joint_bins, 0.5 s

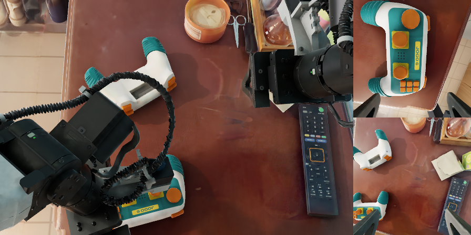R joints 2 76 73 -62 -11 -3, 302 -191 202, 40 20 -89, 15 -98 -15, 89. L joints -41 75 47 -52 11 32, 158 48 78, 1 -26 -96, -96 -27 7, 89. Camera 3 0 703, 44 -8 -89, -4 -100 7

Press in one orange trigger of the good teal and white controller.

128 128 128 128 128 128 243 128 128 129 130 129 128 244
